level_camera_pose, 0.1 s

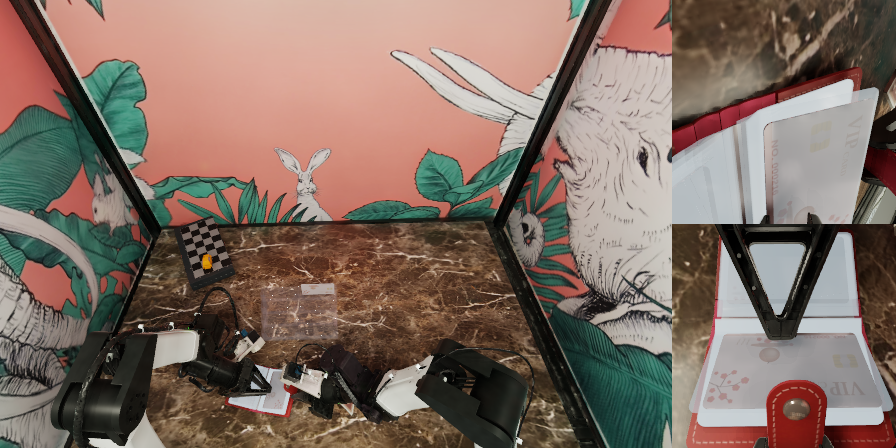R -103 867 286, -79 59 14, 18 0 98, 21. L -183 873 295, 76 64 -13, 64 -77 -9, 16. Camera 893, -1 73 69, 100 2 0
R474717322421559514518500598021 L454718324576564487564423491016

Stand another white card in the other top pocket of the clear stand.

R475719322417553515518500598011 L452716324573567488567426490016
